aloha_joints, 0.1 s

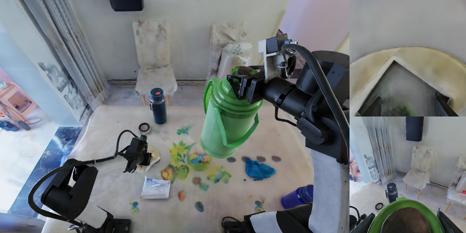R joints 14 84 135 -62 -14 -3, 316 -182 569, 87 47 -17, 48 -88 0, 73. L joints -22 93 39 -6 -6 -10, 332 188 15, 52 -8 -85, -18 -98 -2, 62. Camera -63 -13 843, 63 3 -77, 2 -100 -2
[-0.380, 1.628, 0.683, -0.099, -0.112, -0.166, 0.67, 0.237, 1.473, 2.361, -1.078, -0.249, -0.051, 0.79]

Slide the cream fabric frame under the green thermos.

[-0.389, 1.628, 0.682, -0.106, -0.154, -0.234, 0.68, 0.237, 1.473, 2.361, -1.078, -0.249, -0.051, 0.35]
